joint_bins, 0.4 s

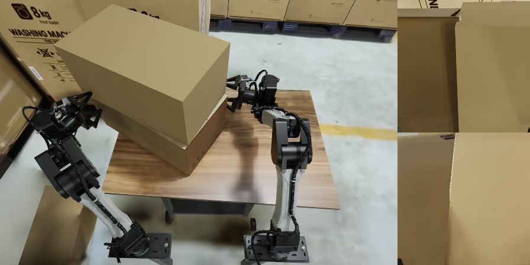R joints 2 132 91 37 -73 91, 539 -53 201, 26 97 -1, -7 0 -100, 94. L joints 43 117 71 47 74 -91, 456 434 224, 85 -52 0, 0 0 100, 94. Camera -117 5 891, 55 3 -83, 3 -100 -2

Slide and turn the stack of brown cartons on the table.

129 125 124 129 128 127 255 126 128 129 128 125 128 255
